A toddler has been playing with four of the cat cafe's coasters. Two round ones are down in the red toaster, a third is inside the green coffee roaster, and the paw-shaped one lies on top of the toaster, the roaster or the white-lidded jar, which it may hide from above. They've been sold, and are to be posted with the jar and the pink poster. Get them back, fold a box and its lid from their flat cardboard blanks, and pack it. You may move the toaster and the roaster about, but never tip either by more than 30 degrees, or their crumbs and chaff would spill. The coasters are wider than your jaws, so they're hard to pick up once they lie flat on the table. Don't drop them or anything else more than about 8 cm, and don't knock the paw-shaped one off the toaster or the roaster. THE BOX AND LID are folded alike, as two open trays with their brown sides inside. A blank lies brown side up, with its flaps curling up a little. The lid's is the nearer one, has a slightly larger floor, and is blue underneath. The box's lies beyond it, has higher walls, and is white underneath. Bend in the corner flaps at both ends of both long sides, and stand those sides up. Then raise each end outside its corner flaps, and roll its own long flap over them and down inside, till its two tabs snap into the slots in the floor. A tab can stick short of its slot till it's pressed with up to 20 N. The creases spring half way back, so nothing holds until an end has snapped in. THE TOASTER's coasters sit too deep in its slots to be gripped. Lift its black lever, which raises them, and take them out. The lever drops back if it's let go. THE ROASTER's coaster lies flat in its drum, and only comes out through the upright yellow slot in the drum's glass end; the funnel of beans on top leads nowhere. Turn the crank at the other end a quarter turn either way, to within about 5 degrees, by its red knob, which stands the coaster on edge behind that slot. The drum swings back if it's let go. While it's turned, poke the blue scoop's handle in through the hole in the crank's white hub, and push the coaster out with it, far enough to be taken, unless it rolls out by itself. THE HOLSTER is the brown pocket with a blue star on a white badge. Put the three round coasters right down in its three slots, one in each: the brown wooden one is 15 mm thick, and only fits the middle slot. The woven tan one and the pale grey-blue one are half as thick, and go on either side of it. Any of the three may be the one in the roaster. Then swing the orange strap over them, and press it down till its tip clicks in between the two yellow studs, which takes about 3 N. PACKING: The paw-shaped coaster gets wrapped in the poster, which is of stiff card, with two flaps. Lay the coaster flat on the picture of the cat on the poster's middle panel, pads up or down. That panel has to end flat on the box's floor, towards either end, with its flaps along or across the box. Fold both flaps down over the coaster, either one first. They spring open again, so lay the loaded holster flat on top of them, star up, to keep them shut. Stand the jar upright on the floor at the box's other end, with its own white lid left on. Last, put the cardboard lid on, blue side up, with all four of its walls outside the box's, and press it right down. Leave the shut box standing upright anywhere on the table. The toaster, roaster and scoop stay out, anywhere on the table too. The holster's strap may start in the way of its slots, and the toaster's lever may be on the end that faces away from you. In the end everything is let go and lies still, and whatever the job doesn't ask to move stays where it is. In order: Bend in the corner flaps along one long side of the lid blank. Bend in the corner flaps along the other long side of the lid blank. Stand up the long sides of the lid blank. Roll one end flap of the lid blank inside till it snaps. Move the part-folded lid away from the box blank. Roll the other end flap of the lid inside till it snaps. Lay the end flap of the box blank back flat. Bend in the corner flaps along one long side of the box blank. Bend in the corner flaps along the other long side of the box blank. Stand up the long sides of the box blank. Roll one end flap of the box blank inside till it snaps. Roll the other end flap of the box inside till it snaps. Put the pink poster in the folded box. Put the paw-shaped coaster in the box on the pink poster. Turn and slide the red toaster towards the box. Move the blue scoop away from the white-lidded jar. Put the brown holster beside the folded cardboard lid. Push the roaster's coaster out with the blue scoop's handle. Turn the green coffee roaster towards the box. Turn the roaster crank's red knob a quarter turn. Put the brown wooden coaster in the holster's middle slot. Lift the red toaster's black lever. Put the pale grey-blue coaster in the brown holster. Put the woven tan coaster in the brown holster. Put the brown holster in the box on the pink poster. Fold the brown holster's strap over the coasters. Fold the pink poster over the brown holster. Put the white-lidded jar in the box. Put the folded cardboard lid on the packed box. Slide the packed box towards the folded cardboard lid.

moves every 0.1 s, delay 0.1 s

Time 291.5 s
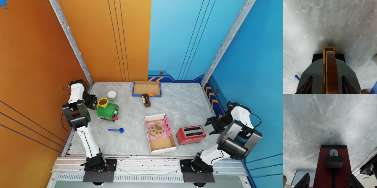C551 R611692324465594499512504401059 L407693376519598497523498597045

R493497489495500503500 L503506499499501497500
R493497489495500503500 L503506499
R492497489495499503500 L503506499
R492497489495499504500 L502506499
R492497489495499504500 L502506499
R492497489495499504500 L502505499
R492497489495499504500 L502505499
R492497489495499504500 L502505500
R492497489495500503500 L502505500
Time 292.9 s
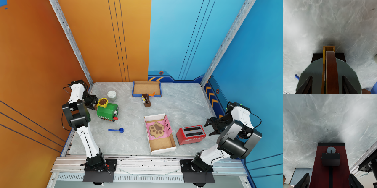C551 R610692323463593497512501401059 L408694376520598497523498597045

R498499496 L501502499
R498499497
R498499497
R498499497
R498499497
R498499497
R498499497
R499499497
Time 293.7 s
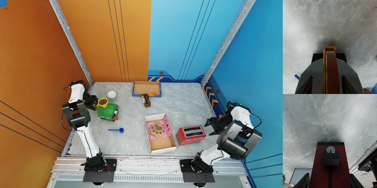C551 R610692322463593496512501401059 L408695376521598496524499597045

R499499498
hold
L500500500500500501460
L500500500500500501460
L499500500499500500477
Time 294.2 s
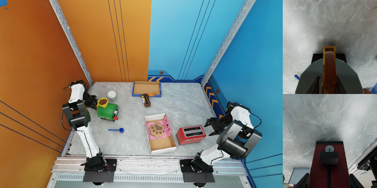C551 R609692322462593495512500401059 L409695376521598497524498597019

L499499498499500501487
L499499498499500501487
L499499498499500501487
L499499498
L498499498
L498499498
L498499498
L499499498
L499499498
L499499498
L499499498
L499499498
L499499498
L499499498
L499499498
hold
L493497500499500503490
L487495501500500506490
L479491503501500511490
L474488505503500515490
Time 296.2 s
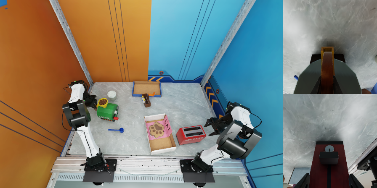C551 R609692322462593496512500401059 L408695376520598497524499597015

L470483507504500520490
L467479507506500523490
L469471507507499527490
L468463507509499531490
L472440504511499533490
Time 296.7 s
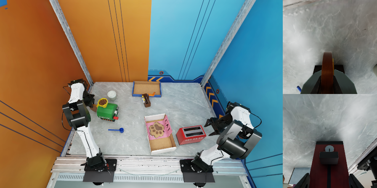C551 R609692322462593496512500401059 L400693378501600499525501597015

L479421501512499533490
L488407501514500526490
L495400502515501520490
L503404505517502516490
L509413505517503514490
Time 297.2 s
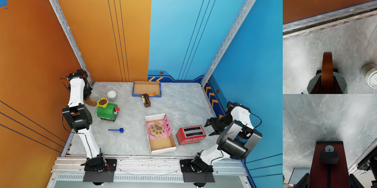C551 R609692322462593496512500401059 L396668381472595513529496596015

L515418507519504514490
L517419511523505515490
L522430518524506516490
L528443523523507516490
L540467530516510515490
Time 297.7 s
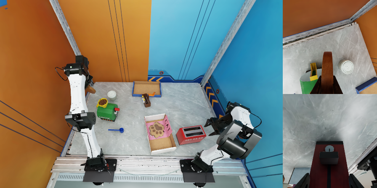C551 R609692322462593496512500401059 L405640386461584538540478589015

L549479535512513515490
L555485534510514515490
L557489533510514514490
L557500530506513514490
L557508527503513514490
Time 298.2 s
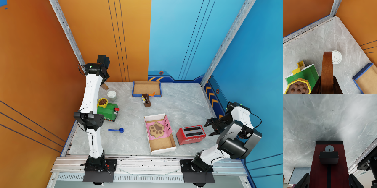C551 R609692322462593496512500401059 L430639394460576551562482576015

L560506529506513513490
L562500530509513512490
L563498529512513511490
L564499527514512511490
L565487522517512509490
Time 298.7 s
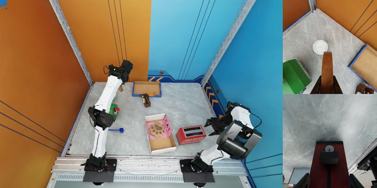C551 R609692322462593496512500401059 L458648400462572558580494560015

L566476519520512508490
L566484516517512508490
L565494512514512508490
L566502510513511508490
L569505511514511507490
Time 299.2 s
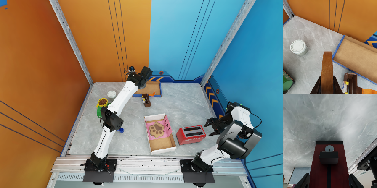C551 R609692322462593496512500401059 L487652400468563571591500541015

L567489507518510502490
L565469503522510497490
L539463504521505493490
L516466508517500490490
L500480510513497492490
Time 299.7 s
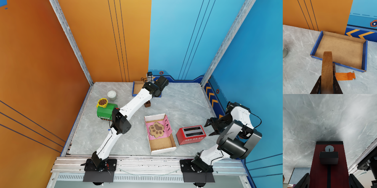C551 R609692322462593496512500401059 L513658397478555580597504524015

L492482510511496493490
L493493506509498493490
L496503503507499494490
L498493504508499493490
L502478508510499491490
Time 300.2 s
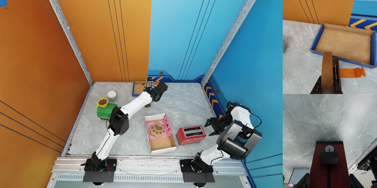C551 R609692322462593496512500401059 L510672396475558578597510524015

L504466510511499489490
L502467508510499490490
L501468507510499491490
L501468507510499491490
L500468507509499492490
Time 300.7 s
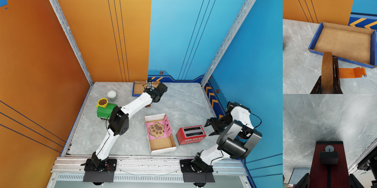C551 R609692322462593496512500401059 L511673397476557578597508524015

L500467506509499492490
L500466506509499492490
L500466506509499492490
L500466506509499492490
L500466506509499492490
L500466506509499492490
L500468506509499492490
L500473505507499493490
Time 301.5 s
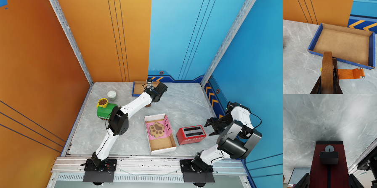C551 R609692322462593496512500401059 L511670397477556580597505524015

L500483504505499496490
L501494503503499498490
L501498502
L501498502
L501499502
